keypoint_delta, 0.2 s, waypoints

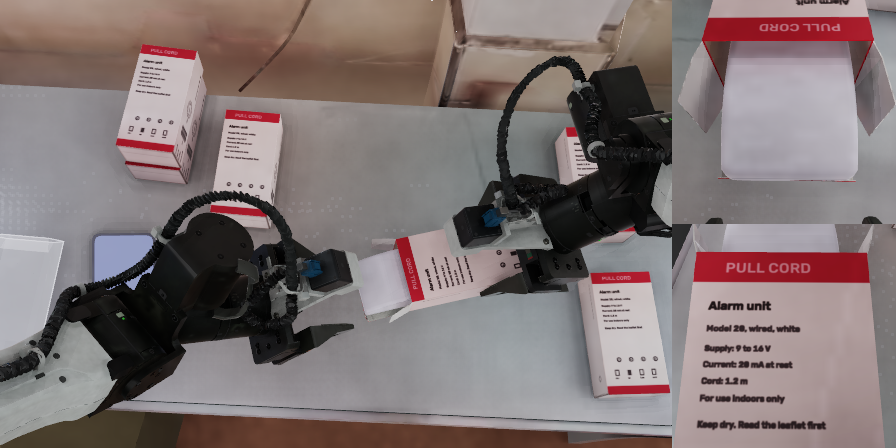R 149 687 198, -62 78 -14, -22 0 98, 65. L -3 705 161, 79 57 20, 24 1 -97, 60. Camera 801, 0 95 32, 100 0 0

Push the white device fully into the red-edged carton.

R500500500499500505501500496 L499491502503494511504490502
